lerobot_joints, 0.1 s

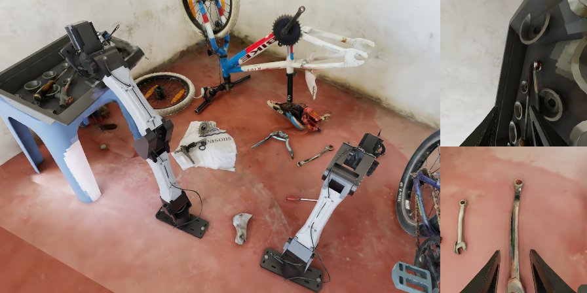R joints -15 123 82 -6 5 5, 534 -361 45, 64 -25 -73, -36 -93 0, 45. L joints 75 102 148 -64 4 72, 122 625 516, 30 90 -31, 21 -38 -90, 45. Camera -431 -162 983, 62 30 -72, 43 -90 -1
{"right_j1.pos": -14.6, "right_j2.pos": 123.1, "right_j3.pos": 82.5, "right_j4.pos": -6.0, "right_j5.pos": 4.9, "right_j6.pos": 4.8, "right_grip.pos": 48, "left_j1.pos": 75.2, "left_j2.pos": 102.1, "left_j3.pos": 147.7, "left_j4.pos": -63.6, "left_j5.pos": 3.7, "left_j6.pos": 72.5, "left_grip.pos": 49}

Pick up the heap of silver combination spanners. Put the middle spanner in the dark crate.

{"right_j1.pos": -14.6, "right_j2.pos": 123.1, "right_j3.pos": 82.5, "right_j4.pos": -6.0, "right_j5.pos": 4.9, "right_j6.pos": 4.8, "right_grip.pos": 49, "left_j1.pos": 72.1, "left_j2.pos": 96.4, "left_j3.pos": 147.8, "left_j4.pos": -60.2, "left_j5.pos": 8.0, "left_j6.pos": 67.3, "left_grip.pos": 49}
